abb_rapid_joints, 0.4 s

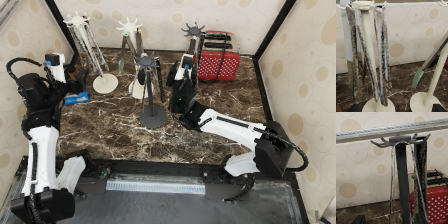R joints 54 79 52 33 61 1, 336 -90 335, 99 -11 4, -11 -99 -11, 50. L joints 18 43 43 -9 32 5, 301 310 322, 96 -25 -14, -25 -97 1, 73. Camera -158 -40 862, 48 0 -88, 4 -100 2
T_ROB_R: MoveAbsJ [54.5,79.0,52.1,33.2,61.0,0.7], vmax, fine, tool0;
T_ROB_R: g_MoveTo 49.7;
T_ROB_L: MoveAbsJ [17.7,43.4,43.2,-9.2,31.8,5.3], vmax, fine, tool0;
T_ROB_L: g_MoveTo 72.7;

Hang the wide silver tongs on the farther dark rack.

T_ROB_R: MoveAbsJ [49.3,68.0,45.9,25.3,49.8,0.0], vmax, fine, tool0;
T_ROB_R: g_MoveTo 50.0;
T_ROB_L: g_MoveTo 72.2;
